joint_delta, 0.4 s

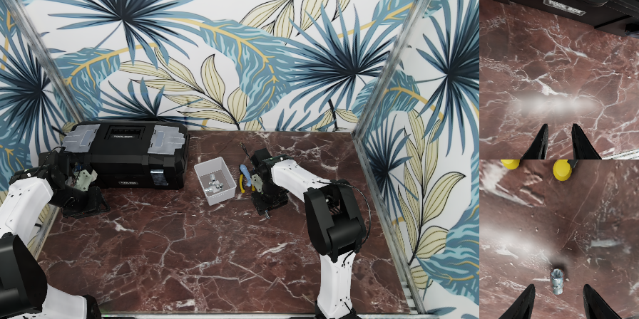R joints 22 114 83 -55 1 -3, 352 -167 37, 3 0 -100, 42 -91 1, 51. L joints 16 86 67 -61 19 6, 297 333 129, 24 -27 -93, 11 -95 30, 27. Camera -108 -61 880, 62 -1 -78, 0 -100 1

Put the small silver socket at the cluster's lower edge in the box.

R500522486509499489501 L500500500500500500499
